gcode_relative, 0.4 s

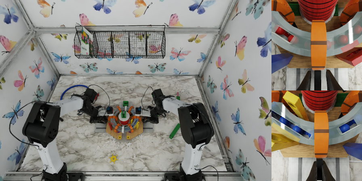R 323 -119 42, 1 50 -87, 100 0 0, 10. L 321 135 42, -2 -49 -87, -100 1 1, 28. Camera -122 -60 883, 63 0 -78, 0 -100 0

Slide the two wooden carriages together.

T1 G91 G1 X0.6 Y3.0 Z1.0 A0.0 B0.0 C0.0 S0.0
T2 G91 G1 X0.0 Y0.0 Z0.0 A0.0 B0.0 C0.0 S28.4
